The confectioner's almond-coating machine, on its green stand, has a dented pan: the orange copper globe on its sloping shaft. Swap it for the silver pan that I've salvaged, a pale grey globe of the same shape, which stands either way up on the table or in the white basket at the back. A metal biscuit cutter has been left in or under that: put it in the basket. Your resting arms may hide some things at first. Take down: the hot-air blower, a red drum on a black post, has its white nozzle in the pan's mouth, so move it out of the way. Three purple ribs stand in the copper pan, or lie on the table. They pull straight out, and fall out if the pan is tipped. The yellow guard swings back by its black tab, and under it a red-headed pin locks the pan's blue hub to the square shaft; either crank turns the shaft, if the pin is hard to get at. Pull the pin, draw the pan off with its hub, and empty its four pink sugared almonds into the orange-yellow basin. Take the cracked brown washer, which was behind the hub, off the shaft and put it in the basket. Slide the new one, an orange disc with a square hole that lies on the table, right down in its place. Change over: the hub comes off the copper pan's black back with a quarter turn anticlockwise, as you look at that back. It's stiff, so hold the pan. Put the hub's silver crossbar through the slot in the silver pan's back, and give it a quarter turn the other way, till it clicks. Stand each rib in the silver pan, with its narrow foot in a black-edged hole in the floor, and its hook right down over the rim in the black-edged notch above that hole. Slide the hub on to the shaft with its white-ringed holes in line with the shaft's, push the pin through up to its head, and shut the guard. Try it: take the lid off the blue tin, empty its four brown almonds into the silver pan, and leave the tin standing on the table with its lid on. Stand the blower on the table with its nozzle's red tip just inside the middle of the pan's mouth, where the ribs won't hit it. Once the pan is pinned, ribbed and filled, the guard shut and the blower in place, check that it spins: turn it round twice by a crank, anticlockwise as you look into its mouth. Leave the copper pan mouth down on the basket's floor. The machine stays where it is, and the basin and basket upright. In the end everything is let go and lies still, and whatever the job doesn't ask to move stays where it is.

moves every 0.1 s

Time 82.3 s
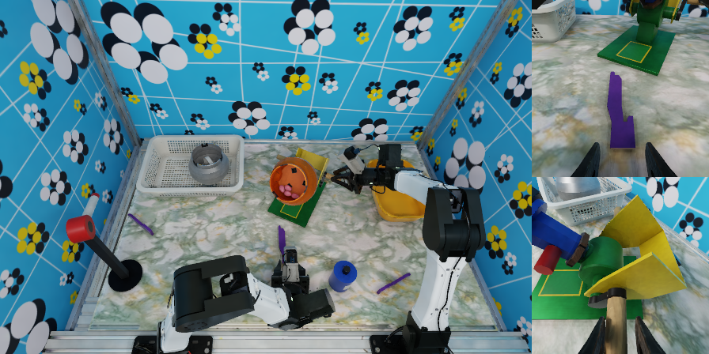C551 R560694407420547538545504589029 L520711338500541591600499501043

R500503503 L501486501501499497500
R500504502 L502486501501499497500
R500505501 L503486501501499497500
R499507500 L502489504500499499500
R498508499499500499500 L501490506500498500500
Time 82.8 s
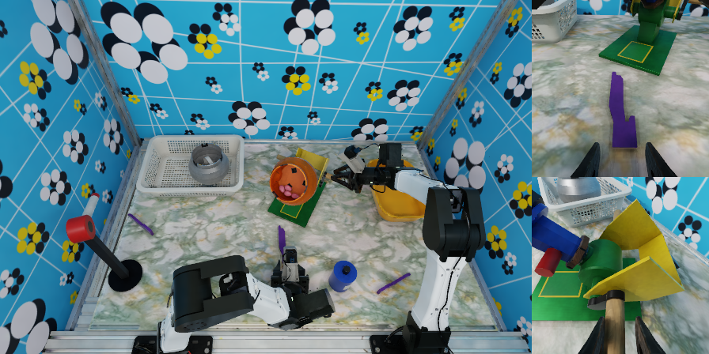C551 R560694407420546538544503590029 L520711338499541591600500501043

R498510497 L500492508500498502500
R498510497 L500494506
R498510497 L499495506
R499510497 L499496505
R499510497 L499496504
